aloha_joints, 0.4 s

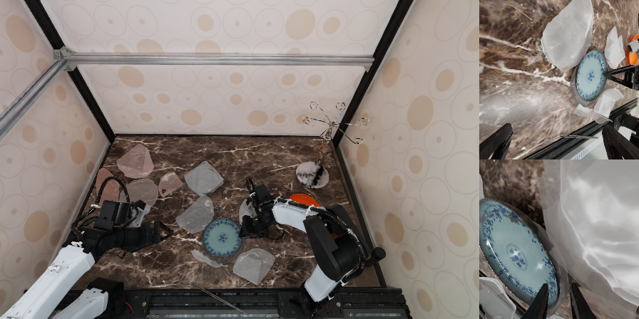R joints 28 95 46 -29 -27 25, 223 -96 24, -6 50 -86, 8 -86 -50, 20. L joints -11 49 32 -45 29 -28, 180 183 116, 30 -56 -78, 6 -80 60, 94. Camera -114 -64 893, 63 -2 -78, 0 -100 2
[-0.198, 0.854, 0.558, -0.792, 0.508, -0.483, 0.95, 0.494, 1.664, 0.801, -0.501, -0.477, 0.444, 0.20]

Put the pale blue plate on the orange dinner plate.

[-0.198, 0.854, 0.558, -0.792, 0.508, -0.483, 0.96, 0.502, 1.670, 0.798, -0.477, -0.465, 0.454, 0.01]
